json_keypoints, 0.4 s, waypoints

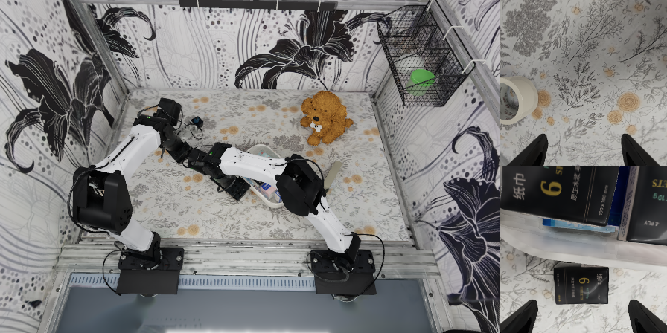R 237 49 63, 19 -19 -96, -64 -77 2, 83. L 341 231 139, 35 -7 -93, -69 -69 -20, 68. Camera -191 -4 940, 50 0 -86, 1 -100 1
{"right": {"points": [214.0, 71.7, 178.3, 270.1, 88.6, 61.7, 204.5, 9.4, 64.0]}, "left": {"points": [298.9, 240.1, 251.3, 310.6, 200.9, 130.3, 371.3, 261.5, 148.2]}}

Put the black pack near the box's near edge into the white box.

{"right": {"points": [215.2, 71.3, 138.0, 271.2, 88.6, 21.3, 206.2, 8.9, 23.6]}, "left": {"points": [298.8, 240.2, 251.1, 310.3, 200.8, 130.0, 371.3, 261.8, 148.0]}}
